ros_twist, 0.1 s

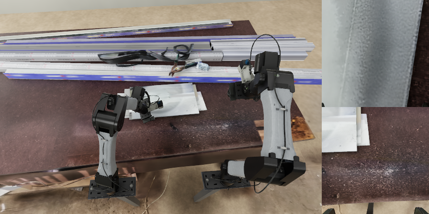R 281 -306 369, 48 0 -88, 0 -100 0, 76. L 416 70 31, 25 -43 -87, -97 -18 -19, 91. Camera -142 37 970, 53 -3 -84, -7 -100 -1

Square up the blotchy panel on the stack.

right_twist: {linear: {x: 0.000, y: 0.000, z: 0.000}, angular: {x: 0.00, y: 0.00, z: 0.00}}
right_gripper: {position: 0.076}
left_twist: {linear: {x: -0.009, y: 0.000, z: 0.178}, angular: {x: -0.01, y: -0.02, z: -0.01}}
left_gripper: {position: 0.092}
